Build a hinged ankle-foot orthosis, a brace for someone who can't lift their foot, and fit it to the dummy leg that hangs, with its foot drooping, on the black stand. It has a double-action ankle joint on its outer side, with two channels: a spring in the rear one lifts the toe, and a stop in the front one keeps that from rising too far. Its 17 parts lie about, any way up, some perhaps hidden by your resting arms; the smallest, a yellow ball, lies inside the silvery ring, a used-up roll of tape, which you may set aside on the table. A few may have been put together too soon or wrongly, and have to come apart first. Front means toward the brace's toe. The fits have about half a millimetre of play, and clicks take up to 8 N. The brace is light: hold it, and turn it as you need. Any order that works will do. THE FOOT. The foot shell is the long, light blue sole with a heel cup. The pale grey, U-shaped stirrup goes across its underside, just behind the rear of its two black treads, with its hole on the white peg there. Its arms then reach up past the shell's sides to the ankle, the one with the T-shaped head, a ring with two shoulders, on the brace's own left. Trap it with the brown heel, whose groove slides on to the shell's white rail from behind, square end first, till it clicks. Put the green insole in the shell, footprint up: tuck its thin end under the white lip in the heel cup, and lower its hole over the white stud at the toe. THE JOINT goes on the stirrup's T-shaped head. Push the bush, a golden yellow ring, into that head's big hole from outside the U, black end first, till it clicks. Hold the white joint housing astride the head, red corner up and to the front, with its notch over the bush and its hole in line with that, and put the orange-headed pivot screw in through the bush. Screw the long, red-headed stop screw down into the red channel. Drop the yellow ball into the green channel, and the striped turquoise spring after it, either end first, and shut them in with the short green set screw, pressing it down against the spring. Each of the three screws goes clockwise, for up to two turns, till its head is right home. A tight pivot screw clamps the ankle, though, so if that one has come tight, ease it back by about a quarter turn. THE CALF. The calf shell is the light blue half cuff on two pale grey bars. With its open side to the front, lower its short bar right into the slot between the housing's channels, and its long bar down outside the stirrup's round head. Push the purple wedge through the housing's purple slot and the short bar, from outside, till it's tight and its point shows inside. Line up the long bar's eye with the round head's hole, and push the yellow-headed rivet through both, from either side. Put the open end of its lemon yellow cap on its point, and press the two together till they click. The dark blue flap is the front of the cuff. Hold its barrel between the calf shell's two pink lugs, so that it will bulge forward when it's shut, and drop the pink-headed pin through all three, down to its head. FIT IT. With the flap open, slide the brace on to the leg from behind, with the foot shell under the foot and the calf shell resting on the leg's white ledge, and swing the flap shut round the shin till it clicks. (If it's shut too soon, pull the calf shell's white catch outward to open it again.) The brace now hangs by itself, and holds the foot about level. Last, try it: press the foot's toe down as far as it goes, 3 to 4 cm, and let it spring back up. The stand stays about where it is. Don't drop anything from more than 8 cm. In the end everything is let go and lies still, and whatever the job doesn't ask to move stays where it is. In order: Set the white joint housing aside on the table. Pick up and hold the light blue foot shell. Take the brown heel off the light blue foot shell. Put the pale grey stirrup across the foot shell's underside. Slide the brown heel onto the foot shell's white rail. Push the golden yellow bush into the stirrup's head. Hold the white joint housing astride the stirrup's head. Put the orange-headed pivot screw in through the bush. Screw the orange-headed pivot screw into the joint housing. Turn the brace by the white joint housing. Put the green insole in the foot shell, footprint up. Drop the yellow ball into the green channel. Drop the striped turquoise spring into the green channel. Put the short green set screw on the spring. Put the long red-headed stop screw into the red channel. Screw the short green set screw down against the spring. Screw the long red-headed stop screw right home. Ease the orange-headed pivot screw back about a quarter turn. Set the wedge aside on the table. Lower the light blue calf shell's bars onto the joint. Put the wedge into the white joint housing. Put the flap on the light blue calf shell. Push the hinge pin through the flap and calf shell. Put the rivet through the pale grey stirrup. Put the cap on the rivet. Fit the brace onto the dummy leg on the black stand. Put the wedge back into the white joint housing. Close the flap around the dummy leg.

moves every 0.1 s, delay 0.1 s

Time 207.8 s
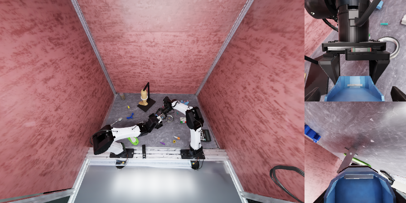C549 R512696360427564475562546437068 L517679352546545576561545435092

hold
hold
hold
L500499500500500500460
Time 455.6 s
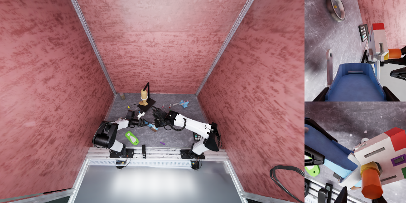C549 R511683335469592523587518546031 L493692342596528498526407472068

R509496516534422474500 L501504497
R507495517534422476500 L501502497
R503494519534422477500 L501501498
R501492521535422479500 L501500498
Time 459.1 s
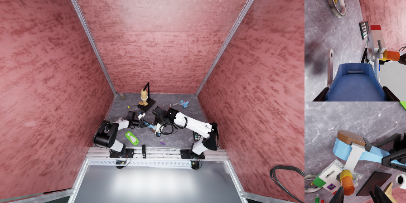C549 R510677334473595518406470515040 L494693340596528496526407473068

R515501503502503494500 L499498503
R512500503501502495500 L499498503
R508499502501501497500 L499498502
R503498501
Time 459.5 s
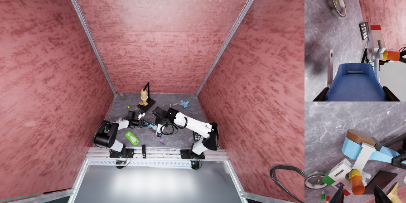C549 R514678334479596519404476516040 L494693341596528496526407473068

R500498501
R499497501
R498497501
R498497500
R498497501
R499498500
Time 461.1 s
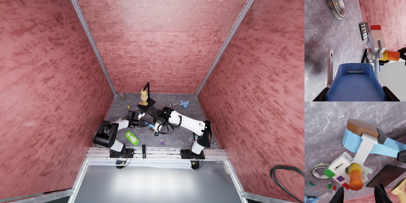C549 R513677338493596526404487523040 L494692341596528496526407473068

R504515502500502495500
R504517503500502495500
R503519503499502496500
R504519502499501495500
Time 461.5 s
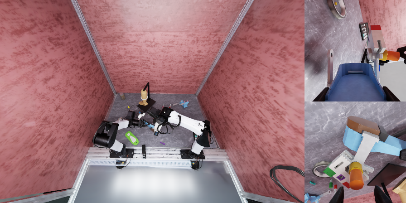C549 R513678338493596527404486524040 L494692341596528496526407473068

R503518500499501495500
R504516500499501495460
R504517500498501495460
R504517499498501495483
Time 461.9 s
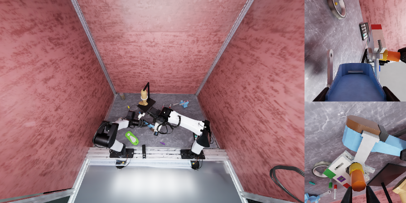C549 R513678339493596528404486524000 L493693341596528497526407473068

R504517499498501495500
R503515499498501496500
R503512499498501496500 L501498499
R503509498498500497500 L502497499
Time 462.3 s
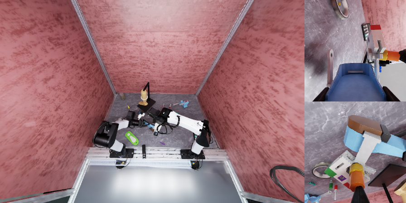C549 R513680339495596528404488525000 L493694341595531498529408474068

R503507497498500497500 L502495498501502497490
R503505497498500498500 L502494498501502497490
R503505497 L502494497501502497490
R502505497 L502494498501502497490
R502504497 L502494498501502497490
R502504497 L502494498501502497490
R502504497 L502494498501502497490
R502504497 L502494498501502497490
R502504497 L502494498501502497490
R502504497 L501494498501502497490
R502504497 L501495498501502497490
R502504497 L501495498501502497490
R502504497 L502495498501502497490
R502498494 L502495498501502497490
R501491491 L501495498500502497490
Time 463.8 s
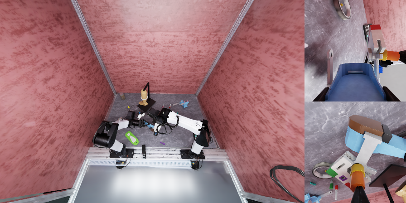C549 R513681339496596528404488525000 L493694342595532499530408474068

R502486490498499498540 L501495498500502497490
R502480489498499499540 L501496496499502497490
R500482492499499500529 L501497495498502498490
R496485496500499502505 L500500496497501499490
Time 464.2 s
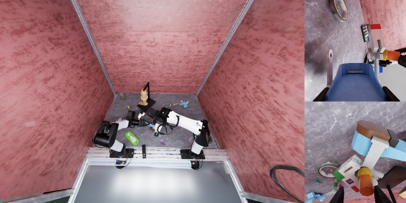C549 R515679337500597526404493526041 L494692342596528498526408470068

R495489498 L499503497496500501490
R494487499501499504500 L498510501496497504490
R493484499502499505500 L498513502496496506490
R493483499502499506500 L498514503496496506490
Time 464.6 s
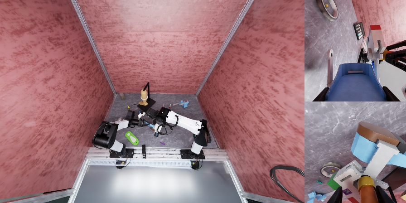C549 R516680337501597525404495526043 L494689340597523495521407469068

R494485499502499505500 L497513503496496506490
R496489499502499504500 L497513503496496506490
R498491499501499503500 L498512502497497505490
R500493500 L499509502498498504490
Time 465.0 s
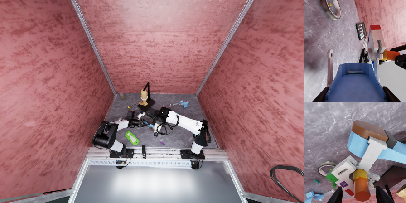C549 R514678336499597525403492525043 L494691341596527496524407471068

R500494500 L499506501
R500496501 L499503501
hold
hold
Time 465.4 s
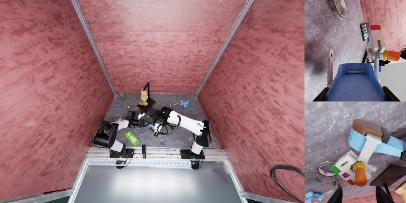C549 R514676336497597526404490525043 L493693341596529497527408474068

L501498500
L501498500
L501498500
L500498501
L500498501
L500498501
L501498500
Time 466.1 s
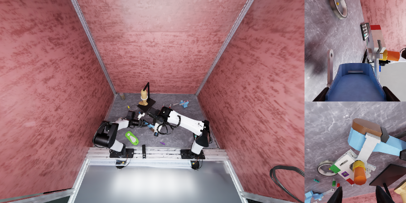C549 R514676336497597526404490524043 L493693341596529497527408473068

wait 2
R500507502
R500512505
R500516506500501500500
R501516505
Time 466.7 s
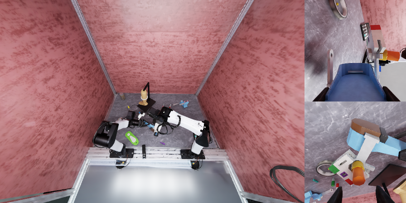C549 R513676337496596526403490524043 L493693341596529497527408473068

R501516505
R500515504
R500517504
R501517504
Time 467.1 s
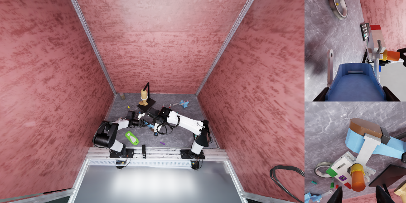C549 R513679338496596526404489524043 L493693341596529497527408473068

R501517505
R501516504
R501514503
R501512502
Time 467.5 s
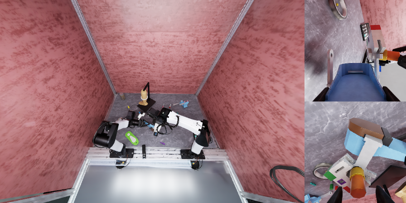C549 R513680339495596527404488524043 L493693341596529497527408472068

R502512502
R503512501
R502511501
R501507501
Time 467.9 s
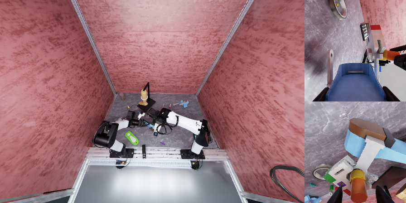C549 R513683339497596526404490525043 L493693341596529497527408473068

R500503500
hold
hold
R501499500500500500460
